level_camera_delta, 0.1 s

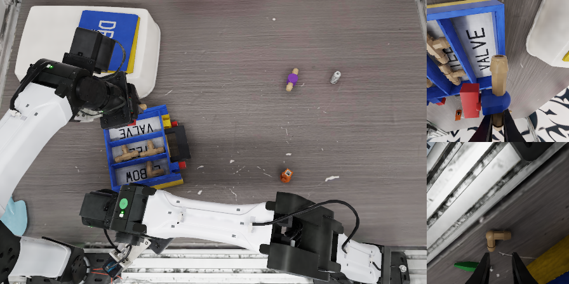R -129 792 87, -1 100 1, -75 -1 66, 26. L -173 709 325, 32 92 22, -16 -18 97, 14. Camera 851, -2 94 33, 100 2 0

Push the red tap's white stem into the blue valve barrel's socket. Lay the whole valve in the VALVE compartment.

R500500500500500500504 L501502500499501499486
